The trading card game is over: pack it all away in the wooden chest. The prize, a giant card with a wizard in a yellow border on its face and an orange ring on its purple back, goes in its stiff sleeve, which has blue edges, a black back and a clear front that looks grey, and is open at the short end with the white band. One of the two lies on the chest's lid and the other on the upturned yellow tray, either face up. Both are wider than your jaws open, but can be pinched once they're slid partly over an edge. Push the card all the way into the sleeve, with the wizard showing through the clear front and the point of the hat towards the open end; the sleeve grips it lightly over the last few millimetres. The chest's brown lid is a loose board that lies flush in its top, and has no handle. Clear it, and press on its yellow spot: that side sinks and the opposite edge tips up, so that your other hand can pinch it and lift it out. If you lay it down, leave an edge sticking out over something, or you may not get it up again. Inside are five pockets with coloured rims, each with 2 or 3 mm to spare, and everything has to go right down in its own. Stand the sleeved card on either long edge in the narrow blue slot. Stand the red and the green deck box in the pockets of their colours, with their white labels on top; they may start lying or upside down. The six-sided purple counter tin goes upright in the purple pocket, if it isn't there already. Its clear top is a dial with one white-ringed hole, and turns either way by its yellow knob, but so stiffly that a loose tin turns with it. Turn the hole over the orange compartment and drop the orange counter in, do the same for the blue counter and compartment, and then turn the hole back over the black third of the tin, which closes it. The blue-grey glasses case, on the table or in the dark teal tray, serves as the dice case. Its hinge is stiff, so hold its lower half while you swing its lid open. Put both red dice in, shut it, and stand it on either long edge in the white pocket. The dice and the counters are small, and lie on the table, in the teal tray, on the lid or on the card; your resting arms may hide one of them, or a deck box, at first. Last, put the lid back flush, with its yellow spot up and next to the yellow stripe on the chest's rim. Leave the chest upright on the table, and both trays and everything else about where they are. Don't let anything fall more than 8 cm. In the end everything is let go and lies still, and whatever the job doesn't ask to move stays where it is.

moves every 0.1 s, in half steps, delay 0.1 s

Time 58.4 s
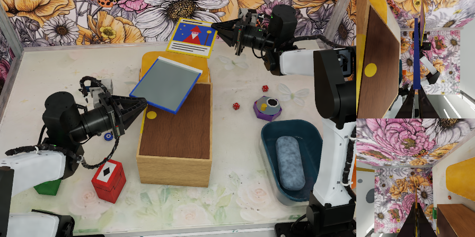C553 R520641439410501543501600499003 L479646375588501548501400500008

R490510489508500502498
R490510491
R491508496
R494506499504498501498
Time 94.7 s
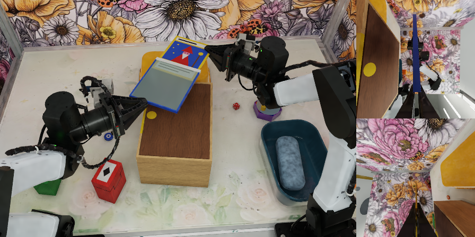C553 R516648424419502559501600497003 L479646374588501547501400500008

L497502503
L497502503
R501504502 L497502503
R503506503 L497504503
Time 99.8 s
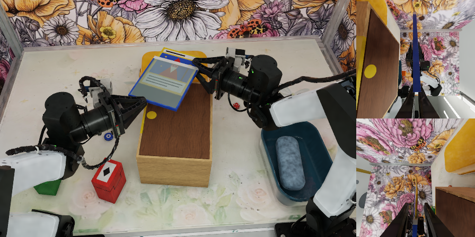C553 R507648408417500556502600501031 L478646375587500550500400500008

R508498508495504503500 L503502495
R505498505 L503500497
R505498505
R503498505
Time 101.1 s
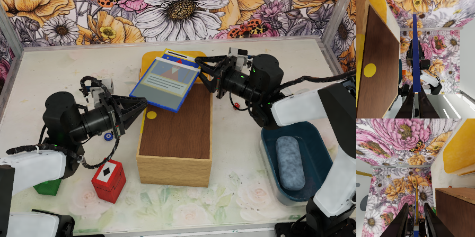C553 R509648408418501558500600499031 L479646375588500548501400500008

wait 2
R506498493502498500500
R511498488502496500500
R530500479
R543506467500494498500
R544518464494490492500
R533528465490488489500
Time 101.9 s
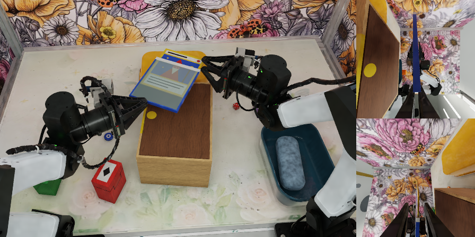C553 R515647407420501559500600499031 L479646375588500548501400500008

R522538477481482479500
R517552488473478469500
R504548509468474463468
R489534526470470462468
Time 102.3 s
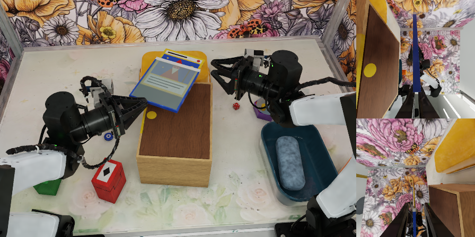C553 R520649408418514555511599491012 L479646375588500548501400500008

R474532529470464464488
R471552526464462462500
R471570516455460464500
R472568503455460466500
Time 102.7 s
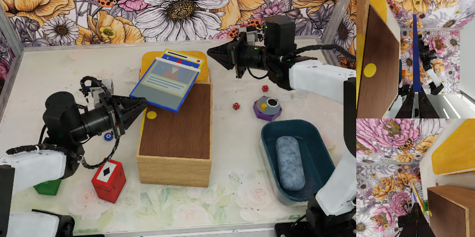C553 R516646418415531542529595487000 L479646375588500548501400500008

R473556491456458470500
R473550483457456475500
R473544475457458481500
R473542467458458486500
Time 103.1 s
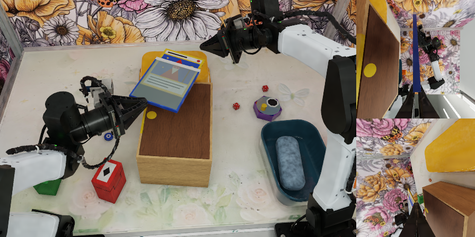C553 R512646424415547524544588483000 L479646375588500548501400500008

R476540463461464490500
R478534464467468494500
R482530467474476498500
R482524473479480501500
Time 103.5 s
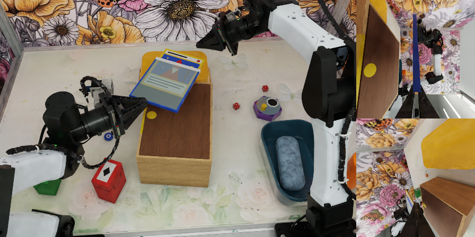C553 R510647425416553510551584481000 L479646375588500548501400500008

R480522472483486502500
R477520476486490505500
R472520462486492505500
R470520455488492505500
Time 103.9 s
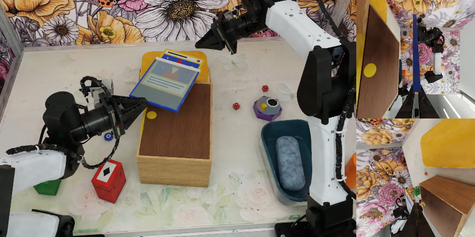C553 R509648424416554508552583481000 L479646375588500548501400500008

R470516445488494505500
R471496443492494506500
R472482446496496507500
R474484448499496506500
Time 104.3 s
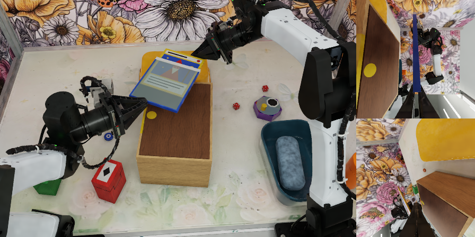C553 R506651419416554505552583478000 L479646375588500548501400500008

R474494446495496503500
R476502449493496502500
R480504458493496502500
R483504461493498502500
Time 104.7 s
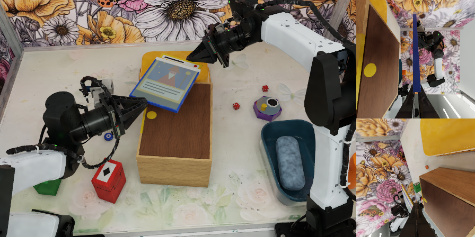C553 R503650412415553505551583480000 L479646375588500548501400500008

R486504466493498502500
R485504461493496502500
R484502463493496502500
R487504468493496502500
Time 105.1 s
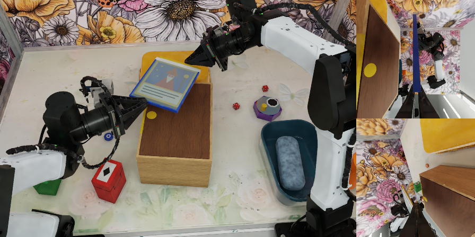C553 R502649410415553505551584479000 L479646375588500548501400500008

R488506466492494500500
R485506459491494502500
R485506459491492502500
R485508459489492501500
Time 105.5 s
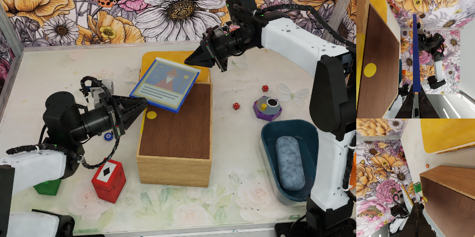C553 R502649410415553507551584480000 L479646375588501547501400500008

R486508464489492501500
R488508464489492501500
R490508467489492501500
R488508466489492501500
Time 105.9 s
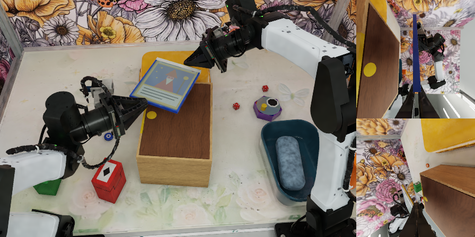C553 R502649409415553507551584480000 L479646374588501547501400500008

R489508468489492501500
R491508471489494501500
R493504478491494502500
R493504478491494502500
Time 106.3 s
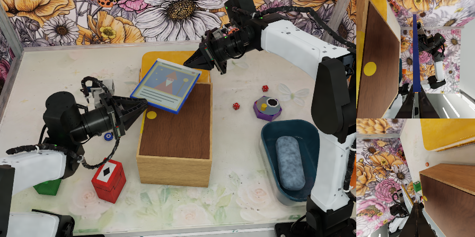C553 R501650408416553506551583480000 L479647374589501546501400500008

R491504477491494502500 L498498501
R491504477491494502500 L498498501
R496504483489492501500 L498498501
R501506488489492501500 L497498503
R508504502489492501500 L497498503
R514504518491494504500 L497498503
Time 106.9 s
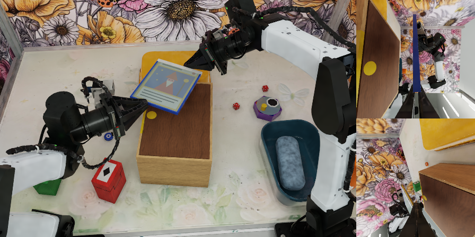C553 R502650407416554505552583479000 L479647374589501546501400501008

R513504524493496504500 L497498503
R512508528495498503500 L497502503
R503510513
R499508504500502502500
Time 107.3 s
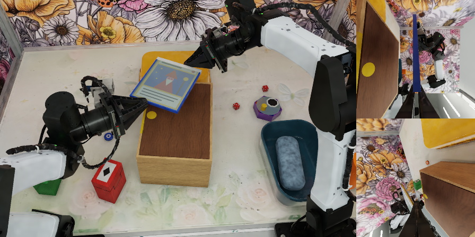C553 R502649408415553502551583479000 L479646374588500547500400499008

R497510497
R498510493
R495502486
R494500482
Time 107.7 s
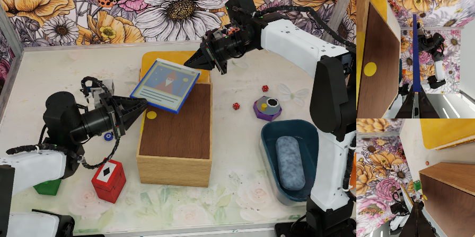C553 R502650408415552504550584479000 L479647374588501547501400500008

R492500484
R489502479496496501500
R486502472494494500500
R487502470494494500500
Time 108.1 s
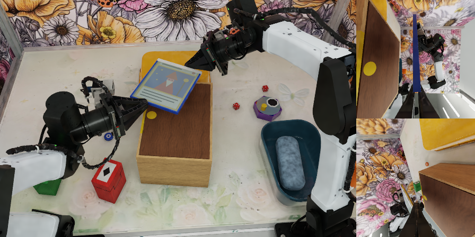C553 R502650408415553506550584479000 L479647374589501546501400500008

R487502470492494500500
R487502470491492502500
R484502471491492502500
R484502471491492502500
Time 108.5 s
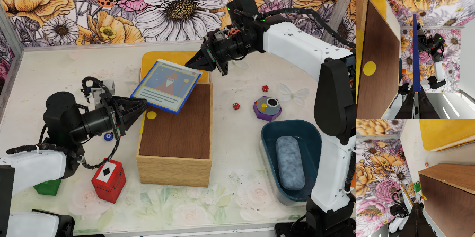C553 R502650407415553507551584479000 L479647374589501546501400500008

R484504471491492502500
R484502471491492502500
R484502471491492502500
R484502471491492502500
R484502471491492502500
R484502471491492502500
R489502477491492502500
R492502484491492502500
R500502498491492502500
R507502512491492502500
R510502519491494502500
R513510524491494502500
R511514513491496502500 L500504500
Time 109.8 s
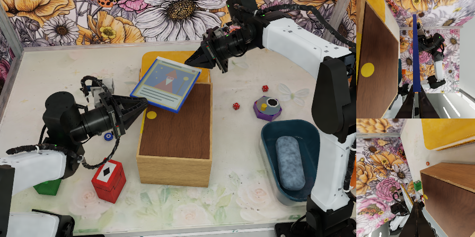C553 R502648408415553504551584480000 L479646374588500547500400499008

R505514503494498500500 L500504500
R502514492 L500504498
R499514487 L500504498
R499512485 L500504498
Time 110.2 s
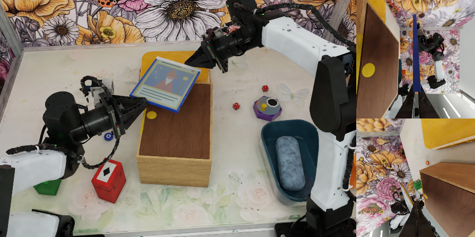C553 R502649408415553503551584479000 L479646374588500547500400500008

R497504481
R493500478 L500496500
R490500475 L500496500
R486502472 L500496502
